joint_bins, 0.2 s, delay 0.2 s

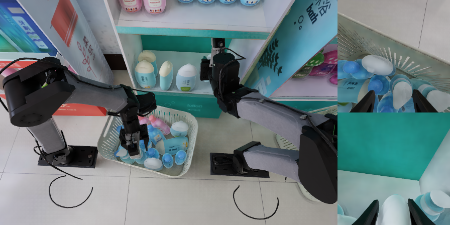R joints 28 71 30 19 22 4, 355 -197 365, 93 7 -36, 11 -99 7, 44. L joints -59 108 51 -44 39 110, 40 59 197, -62 -19 -76, -27 96 -2, 54. Camera -99 -64 905, 39 2 -92, 5 -100 0

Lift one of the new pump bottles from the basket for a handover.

128 128 128 128 128 128 0 128 128 128 128 128 128 151
